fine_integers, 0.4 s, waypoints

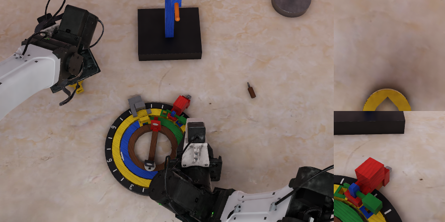R 261 -54 58, 92 2 -39, 2 -100 1, 25. L 427 213 46, 41 19 -89, 46 -89 3, 59. Camera -6 -1 845, 39 0 -92, 0 -100 0
26113,-5437,5759,-26096,-297,-17375,2463,42694,21275,4608,-28875,-7199,-7017,5923

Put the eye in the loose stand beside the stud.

26100,-5431,5730,-26102,-306,-17366,2484,42421,21388,1478,-29045,-6828,-6429,5970
